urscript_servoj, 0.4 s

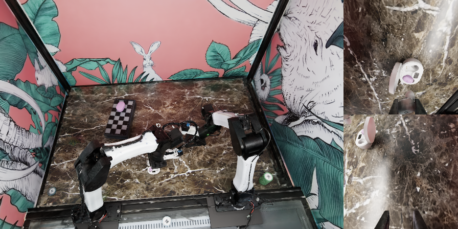R joints 11 110 63 -45 -50 -77, 282 -112 49, -18 74 -65, 98 6 -21, 27. L joints -57 106 81 -71 -7 20, 180 47 89, 4 16 -99, -98 -17 -7, 19. Camera -166 -9 986, 56 -4 -83, -7 -100 -1
servoj([0.1988, 1.9260, 1.0971, -0.7780, -0.8765, -1.3418]) # right
rq_move(181) # right
servoj([-0.9999, 1.8543, 1.4073, -1.2368, -0.1282, 0.3522]) # left
rq_move(203) # left

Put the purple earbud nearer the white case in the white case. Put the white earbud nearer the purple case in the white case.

servoj([0.1988, 1.9260, 1.0971, -0.7745, -0.8845, -1.3419]) # right
rq_move(182) # right
servoj([-1.0276, 1.8852, 1.3545, -1.1782, -0.1139, 0.3474]) # left
rq_move(215) # left
